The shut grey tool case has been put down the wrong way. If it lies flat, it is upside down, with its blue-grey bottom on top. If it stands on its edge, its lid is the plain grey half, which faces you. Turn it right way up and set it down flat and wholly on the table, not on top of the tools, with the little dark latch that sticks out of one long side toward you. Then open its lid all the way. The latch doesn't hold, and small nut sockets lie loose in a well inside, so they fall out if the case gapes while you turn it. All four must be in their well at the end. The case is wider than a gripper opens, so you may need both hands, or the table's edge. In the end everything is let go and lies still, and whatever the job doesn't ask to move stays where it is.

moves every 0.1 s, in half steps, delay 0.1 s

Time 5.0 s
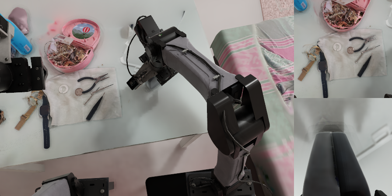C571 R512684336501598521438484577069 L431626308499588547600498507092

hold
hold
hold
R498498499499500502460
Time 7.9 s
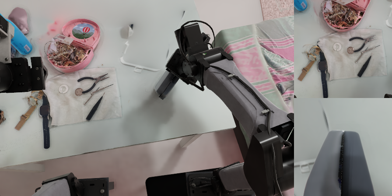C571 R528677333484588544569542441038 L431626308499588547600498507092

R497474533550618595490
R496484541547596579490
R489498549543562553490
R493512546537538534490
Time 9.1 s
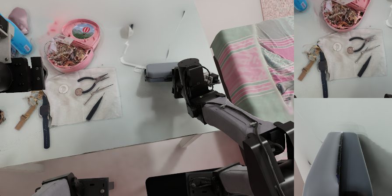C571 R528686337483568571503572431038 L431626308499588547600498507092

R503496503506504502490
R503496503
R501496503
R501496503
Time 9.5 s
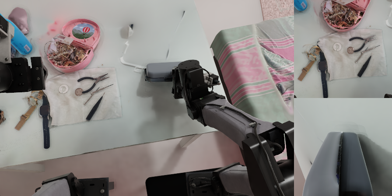C571 R528686337484567573501574432038 L431626308499588547600498507092

R501496503
R501496503
R501496503
R499496502502500501514
R499496502502500501511
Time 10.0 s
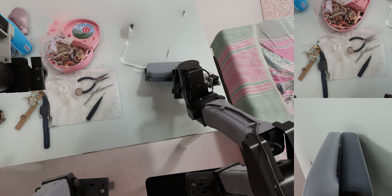C571 R528686337484567573501574432038 L431626308499588547600498507092

R499496502502500501510
R499496502
R499496502
R499496502
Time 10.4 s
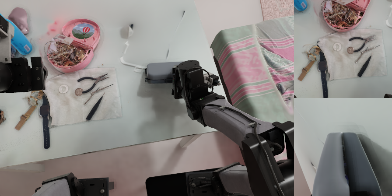C571 R528686337484567573501574433049 L431626308499588547600498507092

R499500497501498498519
R500506494501500498519
R501514485500500500527
R498518480500498500518
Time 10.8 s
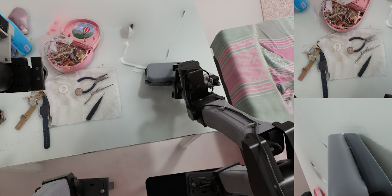C571 R529687336485567573501574433076 L431626308499588547600498507092

R498516476500498500509
R496510473
R495500465
R497490454506500502500
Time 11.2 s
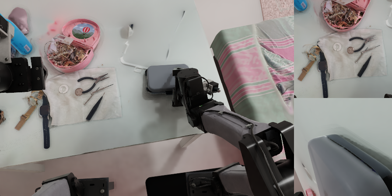C571 R529691331485568572502573432085 L431626308499588547600498507092

R499482442 L535518503502500501463
R501474441 L570538505506502500463
R521456457504490499500 L632568509512500502481
R546454465502478494500 L664576514524494504500
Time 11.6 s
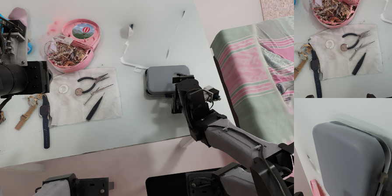C571 R528684325482561577500578438085 L444635307502590544600498500055

R566474480504454489489 L681580526531488502500
R571494490506432483489 L676582541536476500500
R554522495508410482486 L672582553539470497500
R530526500513394487491 L679588557540470495500
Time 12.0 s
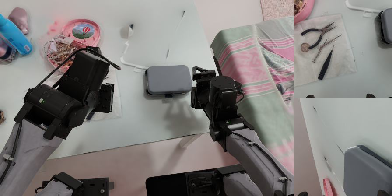C571 R547678328477556580511583445071 L478653305502587549599503490055

R503520503521386494488 L684594557539472492500
R487490513533384503492 L687594553537474490500
R474472508538398507492 L661578549534476488500
R470474496532416511500 L639560544532480486500
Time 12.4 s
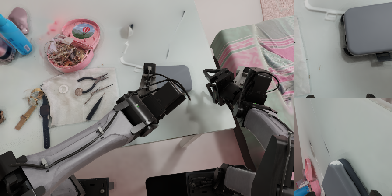C571 R554683333448553567536584460057 L507677308496583555599509494055

R464482477519442513500 L606520543529482483500
R465486471508460513500 L580502538527486484500
R471486473502474513500 L545488528519488488500
R477486480499482515500 L524484523515490493500
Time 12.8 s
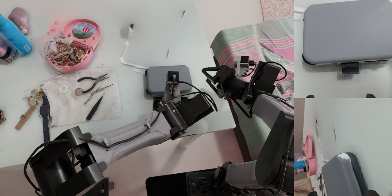C571 R552682332436548559543587475055 L520683311498579561600504499055

R482488485497486514500 L513482517512494496500
R484488486497488514500 L511482517511494498500
R487492487495490513500 L508484513511496499500
R490496486494494511500 L506486513509496499500
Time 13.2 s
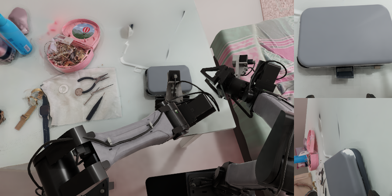C571 R551681332432546557542588479055 L521682312498578563600502501055

R491500489495496509500 L506488508508498501500
R492500491496498505500 L504492506
R497502497 L503496503
hold
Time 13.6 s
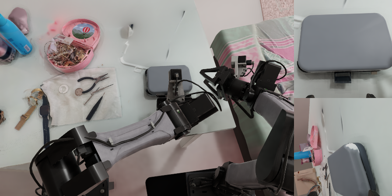C571 R550680330429544555539590478055 L522681314497575566600502502055

hold
hold
hold
R491516495 L501530490498498499500
R482528490498498499500 L502558482
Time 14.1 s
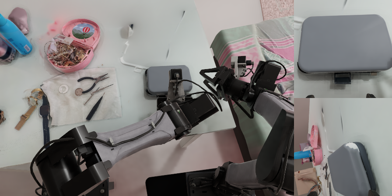C571 R550681330429544555538590478055 L522681314497575566600502502055

R475542485 L498584487
R473552486 L489602494497496503500
R475546493 L486584516
R483536500506502496500 L489558532
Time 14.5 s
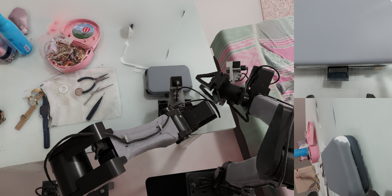C571 R546688327427545552537589475055 L523694312496576565600503503055

R491524508508502494500 L490528535
R497518509508504494500 L485516533
R497512508506504494500 L487512519
R499510504504504495500 L490512509
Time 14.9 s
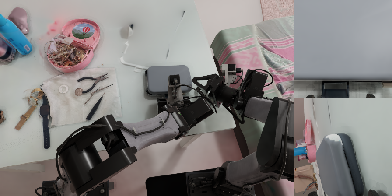C571 R545690328427543553537590477055 L523696317496575567600500506055

R499508502502504494500 L492512504497504503500
R499510502502504494500 L491512501497504503500
R500510500500504494500 L489512501497504503500
R500510500500504494500 L487512500496502505500
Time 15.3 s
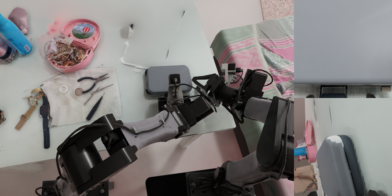C571 R545690328427543553538590478055 L524696318497574567600500505055

R500508500 L487512500494502504500
R502504501 L489514496494502504500
L492514493495502502500
L494512492
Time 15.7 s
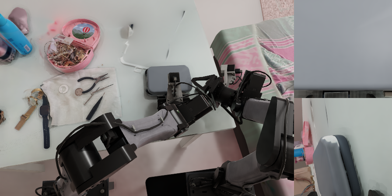C571 R545691328429545554539589477055 L523696318496574567600501504055

L496508494
hold
hold
hold
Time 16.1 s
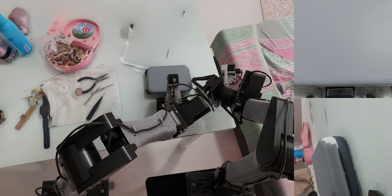C571 R545692328429545554539589477055 L522698317496576565600502503055

hold
hold
L502498501500500500460
L502498501500500500460
L502498501500500500465
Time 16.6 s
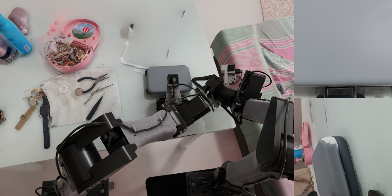C571 R545692328429545554539589477055 L522698317496576565600502503027

L502498501500500500473
L502498501500500500473
L502498501500500500473
R482498504
R466498507
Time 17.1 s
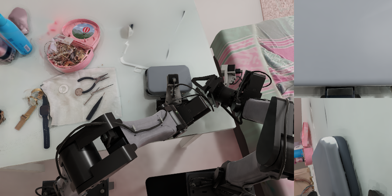C571 R544692328429545554539589477055 L522698317496576565600502503027

R460498512
R468496519
R488488521504506499500
R494478519506504502500
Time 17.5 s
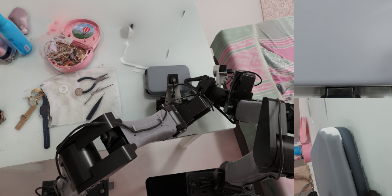C571 R538693328429547552540588475055 L522698318496576565600502504027

R495464515503506497500 L505498498
R490450516501508492500 L505498498
R485438520490514480500 L503498499
R476428526479516474500
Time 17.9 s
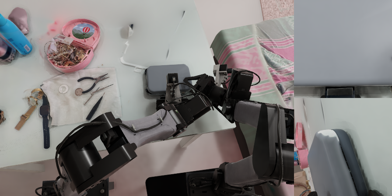C571 R539692328437555555546583469055 L522697318497575566600501504027

R466422537466524469500 L497502497
R461414546458530469500 L495504496
R468422557452540467500 L501504492
R485448556445552462500 L517500489501506498490
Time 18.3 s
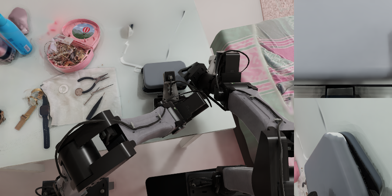C571 R531679336454574550556567452055 L519698319493576565600503507027

R505494546433562462500 L518496491501506496490
R523538527423568461500 L510496497
R540554514425568466500 L499498504
R542548508434564469500 L496498505
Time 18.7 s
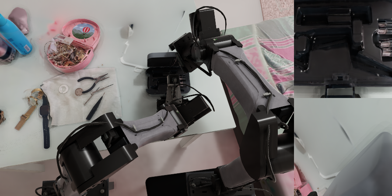C571 R526674348474589538548546425055 L522698317496576565600503503027

R543538504451556477495 L496498505
R539536505462546481495 L496498505
R533538507474532485500 L496498505
R528538516479522487500 L496498505
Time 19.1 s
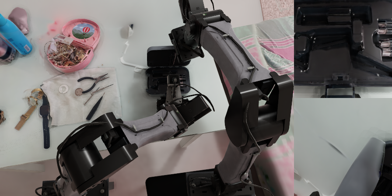C571 R529676353486595528532531411051 L522698317496576565600503503027

R526542522483514488507 L497498503
R526546522485510488507
R526550517483508488516
R527552514479506487513
